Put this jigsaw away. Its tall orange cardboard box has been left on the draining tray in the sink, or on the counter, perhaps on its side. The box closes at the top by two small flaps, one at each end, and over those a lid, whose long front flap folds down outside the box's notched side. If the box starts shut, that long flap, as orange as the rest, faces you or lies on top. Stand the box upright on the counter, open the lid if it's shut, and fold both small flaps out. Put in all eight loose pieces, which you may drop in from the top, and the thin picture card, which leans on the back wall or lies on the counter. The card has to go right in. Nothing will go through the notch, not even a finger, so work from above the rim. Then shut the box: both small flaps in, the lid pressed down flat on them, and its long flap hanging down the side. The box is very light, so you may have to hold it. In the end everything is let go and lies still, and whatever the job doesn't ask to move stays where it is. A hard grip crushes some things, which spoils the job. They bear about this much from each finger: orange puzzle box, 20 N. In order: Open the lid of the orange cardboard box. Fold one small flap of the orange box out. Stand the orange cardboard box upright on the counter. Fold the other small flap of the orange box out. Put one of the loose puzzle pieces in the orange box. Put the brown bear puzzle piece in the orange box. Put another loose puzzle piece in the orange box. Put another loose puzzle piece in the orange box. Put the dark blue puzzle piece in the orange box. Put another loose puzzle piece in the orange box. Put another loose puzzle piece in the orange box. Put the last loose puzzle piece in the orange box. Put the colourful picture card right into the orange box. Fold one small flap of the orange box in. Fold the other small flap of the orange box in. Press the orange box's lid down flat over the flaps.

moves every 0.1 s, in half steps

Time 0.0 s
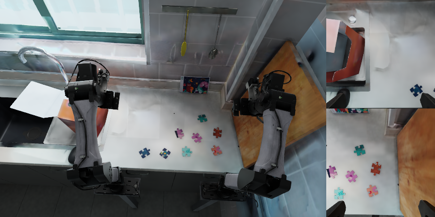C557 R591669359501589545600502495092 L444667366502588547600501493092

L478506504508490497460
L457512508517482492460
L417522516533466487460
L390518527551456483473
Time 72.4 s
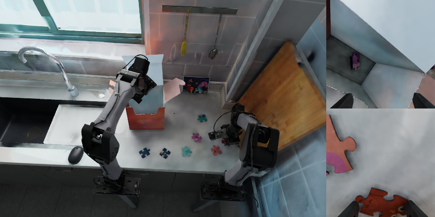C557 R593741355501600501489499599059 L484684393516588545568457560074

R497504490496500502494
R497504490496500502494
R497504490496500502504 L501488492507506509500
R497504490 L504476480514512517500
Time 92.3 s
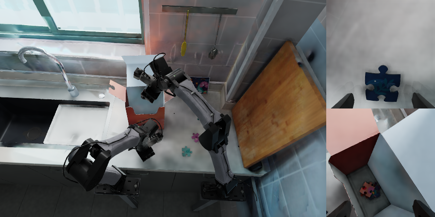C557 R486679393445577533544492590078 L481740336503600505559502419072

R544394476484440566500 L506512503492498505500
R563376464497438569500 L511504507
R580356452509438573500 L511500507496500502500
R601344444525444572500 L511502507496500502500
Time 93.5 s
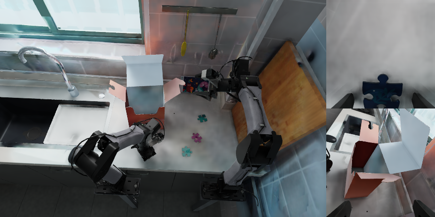C557 R540662385410533529517466593078 L482742336499600500559500419072

R565620492534514456500 L506502499
R560634502521516448500 L506502499
R561644504510518441500 L504502500
R561648504501516434500 L504502500
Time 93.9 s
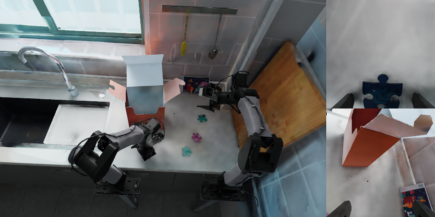C557 R549685384424554536513458590078 L482742336499600500559500419072

R563648504493514428500 L506502499
R561644504486508423500 L506502499
R557646506478504422500 L506502499
R551646507470500421500 L504502500
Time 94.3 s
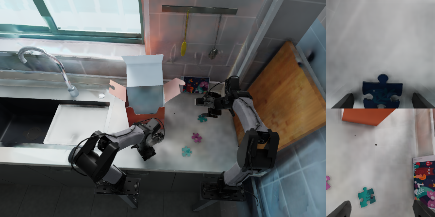C557 R557706386451580534501461592078 L482742336499600500559500419072

R553638509466498419500 L504502500
R550604513470492423500 L504502500
R546578516473490426500 L506502499
R539554506476490440500 L506502499
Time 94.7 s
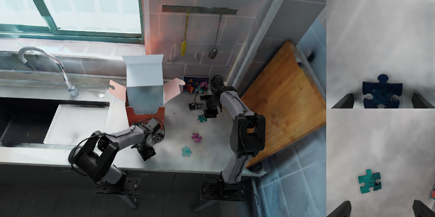C557 R561722391483596523485475596078 L482742336499600500559500419072

R532542497475492452500 L506502499
R526528483479496470500 L504502500
R520518478484498483500 L504502500
R513514473485500491500 L504502500
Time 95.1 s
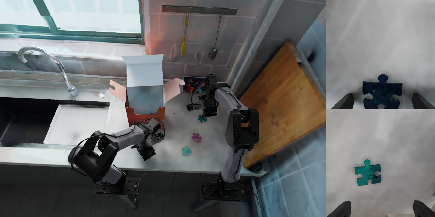C557 R564725393497598519480481596078 L482742336499600500559500419072

R507512473487500495500 L506502499
R504512476488500497500 L506502499
R502510476488500499500 L506502499
R500510478490500499500 L504502500
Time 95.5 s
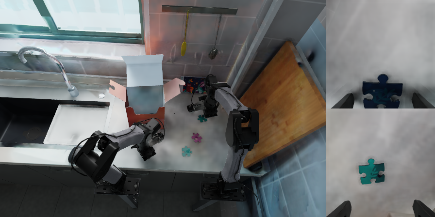C557 R564725392499599517479483596078 L482742336499600500559500419072

R500510484492500499500 L504502500
R499508490 L504502500
R499506494 L506502499
R498504496 L506502499
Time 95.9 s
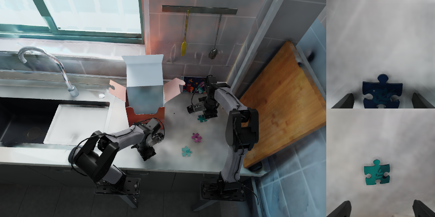C557 R565726390499599513479487597078 L482742336499600500559500419072

L506502499
L504502500
L504502500
L504502500
L506502499
R500522502494496501500 L506502499498500500465
R498544502490494499500 L506502499498500500465
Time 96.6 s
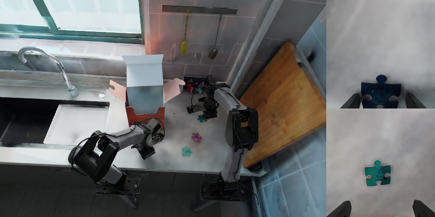C557 R564728390499599511479489597078 L482742336500600499559499419049

R498562504486492497500 L502502500498500502481
R497564508486490497500
R497546514492490499500
R496528519498492500500
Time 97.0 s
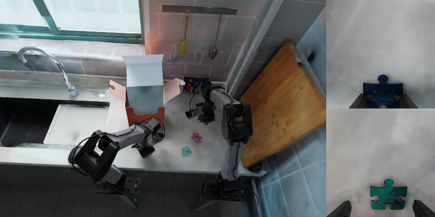C557 R564739388501600500476500597078 L482742337500600499559499419042

R498512518 L503478506510504501506
R498506520504496502500 L505454512522508500500
R498504520 L517408528542514494500
R498508520504498500500 L527368546557518490500
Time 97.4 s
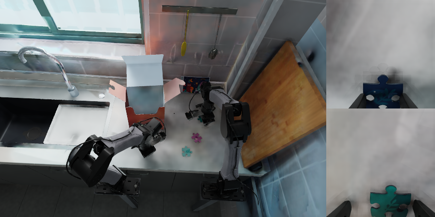C557 R564741388501600498475502597078 L486736339505599510555506417042

R498506520 L526344556562516492500
R498510518502498500500 L518342557558512496500
R498510516 L505348552552508499500
R497510514 L499348548548504501500
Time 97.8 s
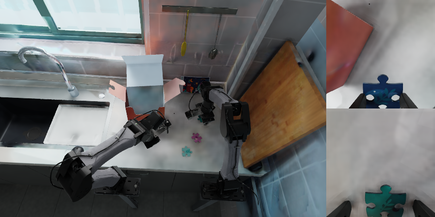C557 R564741390501600499475501597078 L492712349515591538552525419042

R499510508 L493344549546500499500
R499510508 L493340551546496497500
R499510506 L486344558540490496500
R499510508 L478346564536482496500
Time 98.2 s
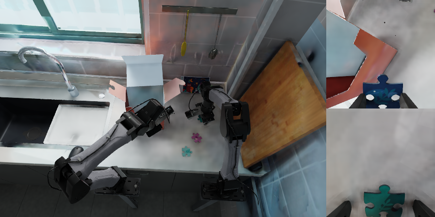C557 R564741390501600499475501597078 L495688358520580556556538426042

R499510506 L470364585526472495500
R499510506 L464390604514464497500
R500510502 L454446621495460494500
R500510502 L450486627481458490500
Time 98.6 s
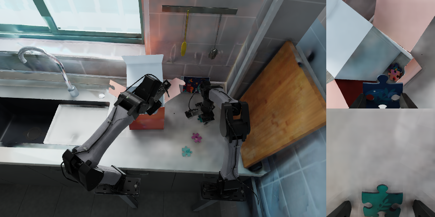C557 R564741390501600499474501597078 L490672377512576564570540441042

R500510502 L454530609468466483500
R500510502 L466556586461474476500
R500510502 L482554546465488473500
R500510502 L494542521471494473500
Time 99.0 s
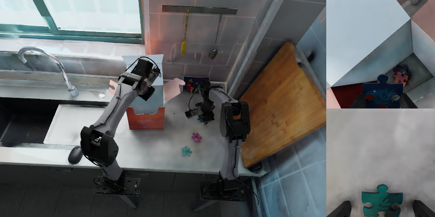C557 R564741390501600499474501597078 L483683393508586550581523447042

R500510502 L506514501484500479500
R500510502 L512494495492502485500
R500510502 L511486493497502490500
R500510502 L505484493499500494500
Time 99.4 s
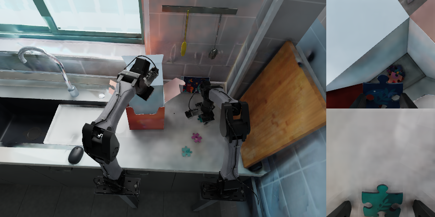C557 R564741390501600499474501597078 L484685394514588546582516445042

R500510502 L504488496
R500510502 L502488496
R500510502 L500490496
R500510502 L500494496
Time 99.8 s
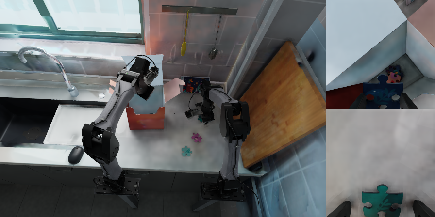C557 R564741390501600499474501597078 L484684393515588546583515446042

R500510502
R500510502
R500510502
R500510502 L500496500
R500510502 L500496500
R500510502
R500510502
R500510502 L500496500
R500510502
R500510502
R500508502
R500510502
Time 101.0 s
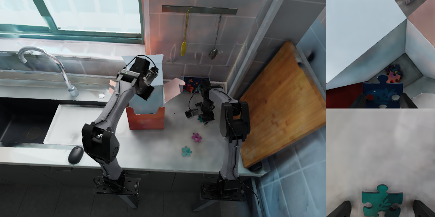C557 R564741390501600499474501597078 L484684393515588545583514446042

R500510502500500500462 L500498500502500500514
R500510502500500500462 L498498500502500500512
R499508494498500500479 L500498500500500500507
R501508490496500500495
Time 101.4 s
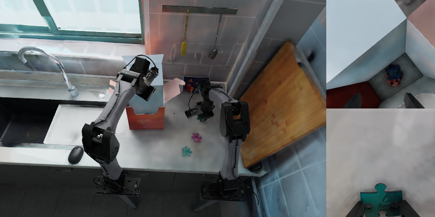C557 R564741392501600501474499597045 L484684393515588546583514446054

R501508490496500500495
R501508490496500500495
R501508490496500500505 L498490478501508492500
R501508492 L496480458502516482500
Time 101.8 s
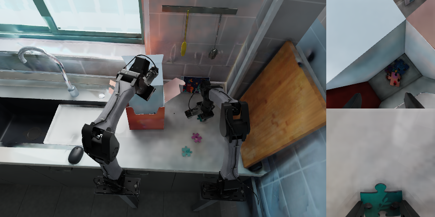C557 R564741392501600501474499597045 L484683392517587546583513445054

R501508492 L476464418507526471500
R501508490 L463454389512534463500
R497492488508500501500 L448456377520534462500
R490476485519502504500 L444462379525534465500
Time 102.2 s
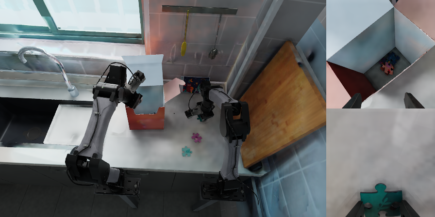C557 R564741392501600503474497597045 L473674376534579551581504441054

R461444468540500516500 L435490392526526473500
R431414455553496529500 L428512401524520480500
R399388454561490544500 L422538417521510486500
R375362478568486558500 L419546432517502488500
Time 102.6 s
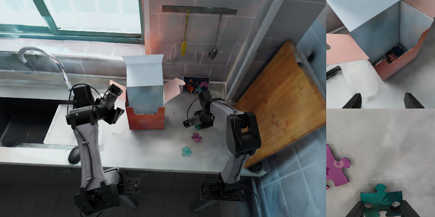C557 R556736376492599515469483594045 L454673361537568564584505446054

R362354491565480568500 L416554446513496489500
R357360480553474571500 L411558456511490487500
R358364466541468570500 L416558460511486485500
R359362454535462569500 L422556465510486481500
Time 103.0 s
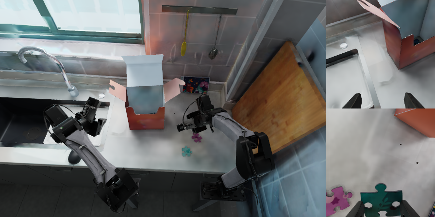C557 R538722369464588530464457583045 L434681354526563573592506461054

R360354449531458567500 L445546473508492481500
R364348443527456568500 L464536481508496481500
R368340447524454562500 L495524490507504485500
R372332448522454558500 L512518495507508485500
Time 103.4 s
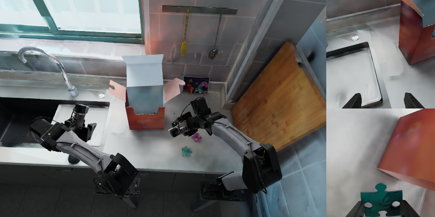C557 R519709360438575524458443571045 L425684351522561576595505468054

R372318470523458550500 L520514500505510485500
R374304488526462544500 L520516498502508484500
R382322522525474528500 L520516498500506484500
R392356545519486512500 L520516498500504484500
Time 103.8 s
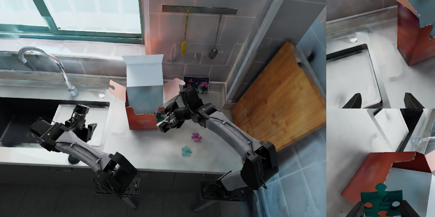C557 R502688360424562520456429556045 L425685351524559577594505466054

R409400575518502494500 L516514498499504486500
R427428596522514482500 L512508499499502490500
R450456609525524469500 L506502499
R469476614528530461500
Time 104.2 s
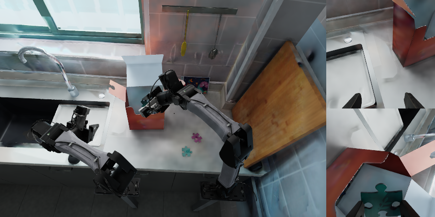C557 R484680377432568527449430550045 L427686351529558576594499465054

R492496603526530455500
R507506592525528451500
R520504564520522458500
R525496546519516466500
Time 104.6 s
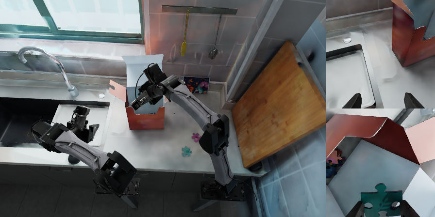C557 R481687391454580539439440551045 L428686351529558576594499465054

R526480520514510481500
R519464510513506493500
R511454505512502501500
R503450506511502505500
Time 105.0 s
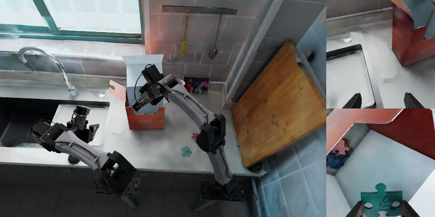C557 R484690392463584540434446552045 L428686351529558576594499465054

R499448506511500507500
R497448506511500509500
R496460504509500507500
R500472500507500505500
